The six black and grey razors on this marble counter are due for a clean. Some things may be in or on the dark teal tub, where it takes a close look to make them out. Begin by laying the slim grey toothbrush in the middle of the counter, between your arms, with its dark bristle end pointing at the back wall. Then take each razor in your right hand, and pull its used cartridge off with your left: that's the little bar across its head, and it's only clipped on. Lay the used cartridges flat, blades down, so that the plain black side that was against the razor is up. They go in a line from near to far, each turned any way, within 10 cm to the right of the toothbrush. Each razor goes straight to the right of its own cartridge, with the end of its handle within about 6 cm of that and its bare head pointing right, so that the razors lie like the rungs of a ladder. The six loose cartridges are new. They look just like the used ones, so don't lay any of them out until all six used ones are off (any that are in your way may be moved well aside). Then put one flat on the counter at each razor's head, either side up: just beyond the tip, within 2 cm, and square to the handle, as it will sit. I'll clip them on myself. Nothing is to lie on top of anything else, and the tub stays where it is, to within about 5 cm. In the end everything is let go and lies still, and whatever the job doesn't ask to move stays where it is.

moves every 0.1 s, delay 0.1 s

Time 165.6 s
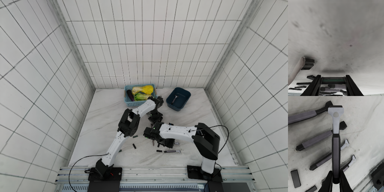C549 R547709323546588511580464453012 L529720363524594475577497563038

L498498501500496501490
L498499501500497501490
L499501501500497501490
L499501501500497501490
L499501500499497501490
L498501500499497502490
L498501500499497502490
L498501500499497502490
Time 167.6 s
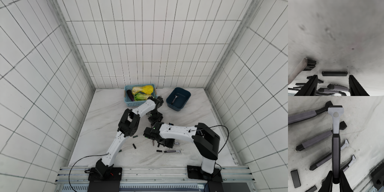C549 R547709323546588511580464453012 L529720364523594476575498566049

R501500502500502501490 L500496501
R503500504500504501490 L499493502501500499500
R505501507500509503490 L495487504502500497500
R506502509499513504490 L491480506503501496500
R506502512499518506490 L481471508505503493514
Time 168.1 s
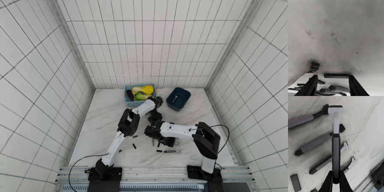C549 R549710326546588508577464447012 L527721364524594474574500567049

R505503513498521507490 L473462510507506491514
R500503509498517507490 L480462510508506490508
R498503508498516506490 L480462510510509488500
R496503507498515506490 L477466506510512487500
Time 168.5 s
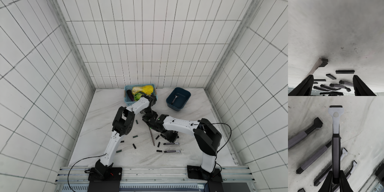C549 R552710331543590499568467434012 L516715366527593475575496566062

R495502509498516507490 L474470502509513487500
R496501511498517507490 L472469502510513486500
R494501513498518507490 L469468502512514485500
R492501512498517506490 L471470499512514485500
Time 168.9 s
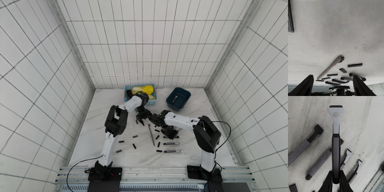C549 R552710335538592493559470425012 L506711364531591474579490560062

R490501514498517506490 L472471496514515484500
R489500515497518506490 L472473493515515484500
R489500515497517506490 L474475492515514485500
R487500521497520506490 L474476491516514485500
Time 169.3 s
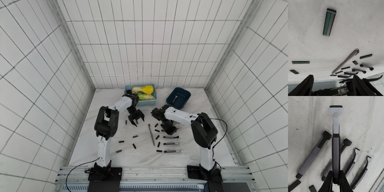C549 R550710343531594487546473415012 L492706359540589476583477552062

R484501525496522506490 L475478489517515485500
R481502531496525507490 L481481490516514486500
R481503531496525507490 L488483494515512488500
R486502516495518505490 L498485501513509491500
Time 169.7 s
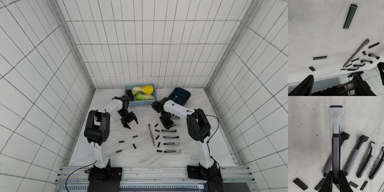C549 R545711355521596481527475407012 L482703354546586479584466543062

R487503512495516505490 L503487504511507493500
R488504509494515504490 L506488506510505495500
R488505512495515504490 L505488506509504495500
R491509510495513503490 L505488506508503496500
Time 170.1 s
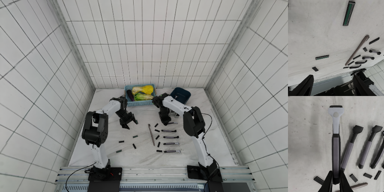C549 R542712362514596477514475404012 L482703353548585479584462539062

R493510505494511502490 L505487506508503496500
R493509502494508502490 L504489505506502497500
R493507500495506502490 L503493504504502498500
R495507497496505502490 L502497502
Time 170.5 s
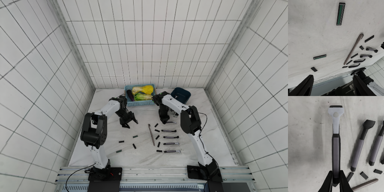C549 R541715365512595473507472404012 L483700354550585483584458535062

R495507496496504501490 L501499502
R495509496496503501490 L501499502
R496508497496502501490 L501499502
R496507497496502501490 L500500502
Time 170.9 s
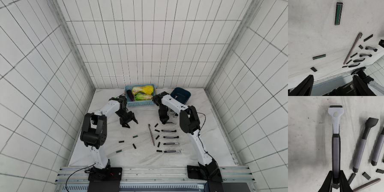C549 R541717365512595471505470405012 L483700354550585483584457534062

R496505497497502502490 L500499502
R496503497497502502490 L500500502
R496503496497502502490
R496502496498502502490
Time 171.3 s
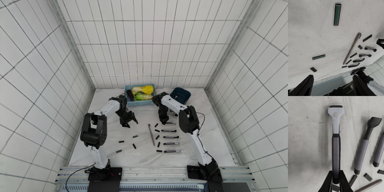C549 R541718365512595470505469405012 L483700355550585484584457533062

R496502496498502502490
R496502496498502502490
R496502496498502502490
R497502497
R498502497
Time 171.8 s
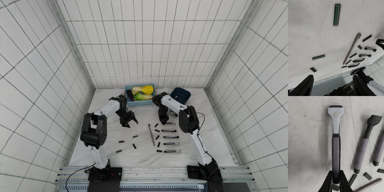C549 R540718365510594469504468405012 L483700355550585484584457533062

R499502498
R500502499
hold
hold
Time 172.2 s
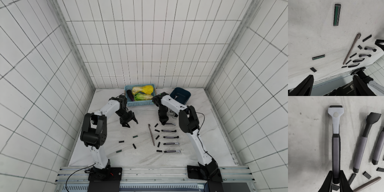C549 R540718364510594468503467406012 L483700355550585484584457533062

hold
R500501501500499499514
R500501501500499500511
R500501501500499500509
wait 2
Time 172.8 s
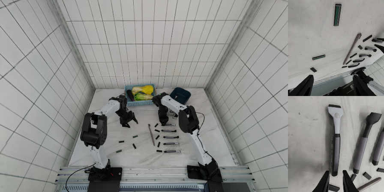C549 R540719364510594467503467406023 L483700355550585484584457534062

hold
R499496502501499500500 L502503500500501502500
R499493504502500501500 L503506501501502505500
R501485508505498503500 L507513503503504510500
R505479511507497504500 L511518504504507515500
R514471518510492507523 L514522507507508519500
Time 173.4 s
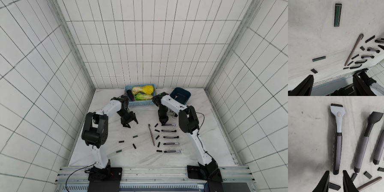C549 R540719365509594468504467406023 L485703354544588482588462529062

R521463525514488509523 L513523509509508522500
R517465522513490508513 L506516508508504517500
R521467524514487508500 L505514510509503516500
R523471524514483507500 L506514512510503516500
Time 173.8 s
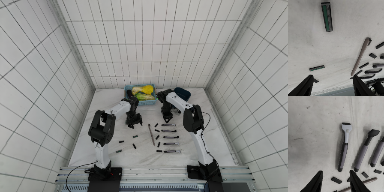C549 R546712370505597475511475404046 L491708355528594484595475519062

R522476521513483506500 L505513512509503515500
R525473526516481505500 L511514510510504515500
R528471529518479505500 L511513510512504516500
R521475525516482504500 L508510510510503513500
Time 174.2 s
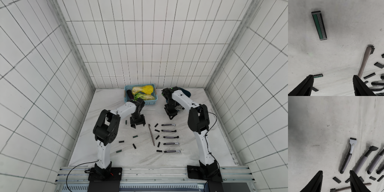C549 R554707376502599485528485405046 L495713357513599491599488512062

R521475529518480503500 L508512510510502511500
R521475533520478502500 L507514510509501510500
R520476539521475500500 L508516510507500508500
R520474545523475499500 L509516508505500505500
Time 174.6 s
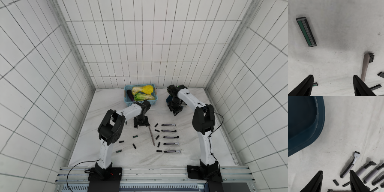C549 R561704382501600494542494410046 L498717358505600496600495507062

R515475551524474497500 L510511507504499503500
R510475555525474496500 L510507507504499502500
R504475558526475495500 L512503506504499501500
R500479556524477495500 L512501505503499501500
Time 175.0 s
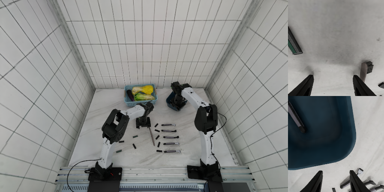C549 R566702393502599510562506421046 L501720359503600498600497507062

R499485550520481494500 L509500504503499502500
R499490538515487496500 L505500503502499502500
R499493533513490496500 L503501501
R499493530512491497500 L502501500
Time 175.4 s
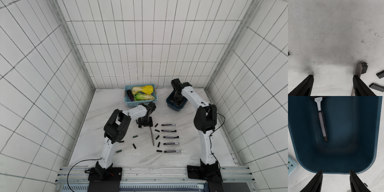C549 R566700403503597523575512435046 L505720360504600500600496507062

R498491531513492497500 L502501500
R498490530513493497500 L501501500
R498489528512494497500 L501501500
R498489526511495498500
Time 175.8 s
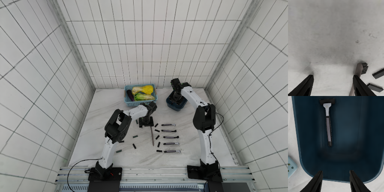C549 R566701407504596527580513441046 L507720360504600500600496507062

R497489525511495499500 L500501499
R497490524510496499500 L500501498
R497490524511496498500 L500501499
R498489522510497499500
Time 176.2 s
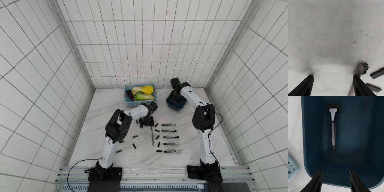C549 R565701410505595530582514444046 L508720360504600500600496507062

R498489519509497499500 L498502499
R498489517508498500500 L497501499
R498490516508499500500 L497501499
R498490515508499500500 L498501499
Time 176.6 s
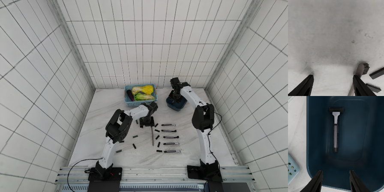C549 R565700411505595531583514446046 L508720360503600500600497507062

R498490515508499500500 L498501500
R499491513507499500500
R499492509505500500500
R499494506503500500500
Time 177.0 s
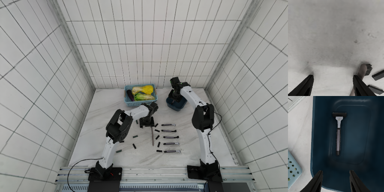C549 R565699414505593536583516447046 L507721360501600500600499507062

R499495503
R499498501
hold
R500502498
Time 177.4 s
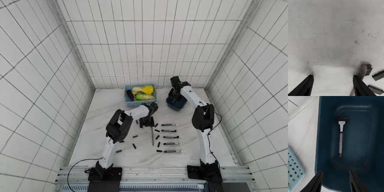C549 R565698415505592538583517447046 L507721360501600500600499507062

R500502498
R500502498
R500502498
R500502498
R500502498
R500501498
R500502498
R500501498
R500501498
R500501498
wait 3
R500504501 L499497500
R501508502 L497494500501499499500
R502517505498501499485 L493486500502499498500
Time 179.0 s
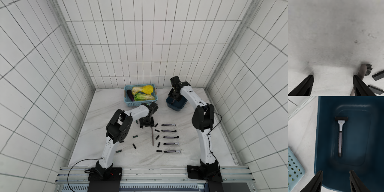C549 R565698415505593538583517447046 L507721360501600500600499507062

R503526508497501499485 L489478499503498496500
R505534511496502498492 L478469497503499494500
R507535513496502498500 L470462496503500491500
R507521513 L477469498503501492500
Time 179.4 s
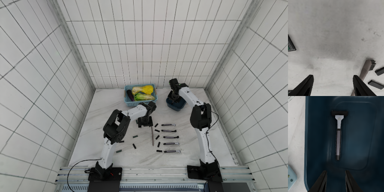C549 R565709416507595531583512446031 L502715359504600501599496511062

R507513511500502499500 L474477494502503491500
R506509509 L471485489499506490500
R505509510500501499500 L466487484498507489500
R504508508 L478486492500506490500
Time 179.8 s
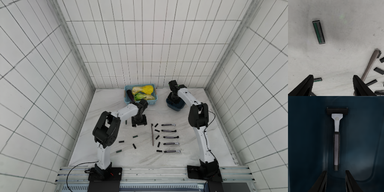C549 R566714418507595530583511445031 L491711357511599499599489511062

R504508507 L485486492502507490500
R505507503 L490490490502508491500
R505505504 L487492487501507491500
R505506504 L486491491502505491500
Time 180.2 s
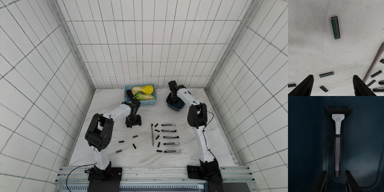C549 R566716419508595529583510445031 L486709355517599498598483509062

R504507505 L489491493503505492500
R504507504 L495492494503505494500
R504508504 L498493495503505494500
R504507505 L497493495503504494500
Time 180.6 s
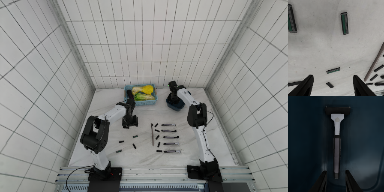C549 R566717419508595529583510445031 L482708354522598498597479507062

R504509504 L495494493503504494500
R504510503 L494493493503503494500
R504510503 L497493495504503495500
R504510503 L500494497504503496500
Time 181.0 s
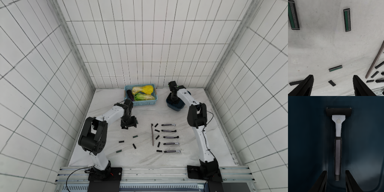C549 R566718420508595530583511445031 L479707352525597497597476506062

R504510503 L502495498503503496500
R504508502 L502495499503503497500
R504507502 L501495498503502497500
R505506502 L501495498503502497500
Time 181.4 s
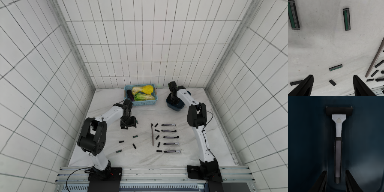C549 R566719420508595529583510445031 L479707352526597498597475505062

R504505502 L501496499502502498500
R504506502 L501497500
R504505501
R503505501
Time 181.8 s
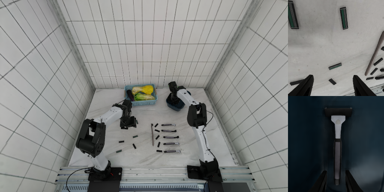C549 R567720420508595530583510444031 L480706352527596499596473503062

R501502500
hold
hold
hold
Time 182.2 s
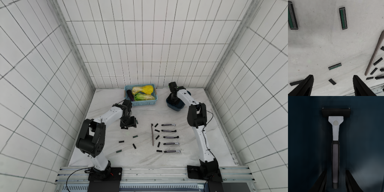C549 R568720420508595530582510444031 L480706352527596499596473502062

hold
R500500500500500500469
R500500500500500500469
R499500500500500500488
R499500500500500500489
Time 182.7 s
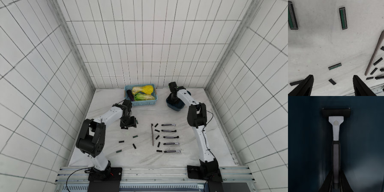C549 R568720420509595530582510444013 L480706352527596499596473502062

R500500500500500500489
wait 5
R500496500
R500492500501500500490
R499479500503500500490
R499466499504500501490
R500453494504500500490
R500439488505499499490
R499434488506499498490
R500432481506498496490
R499439472504497494490
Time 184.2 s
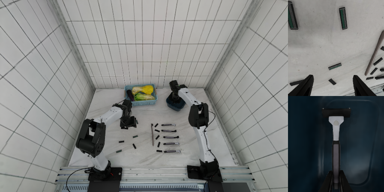C549 R569710417511595531583509444013 L480706352527596499596473502062

R498449465501497493490
R499455461500496491490
R501459459501496490490
R503462455500496489490
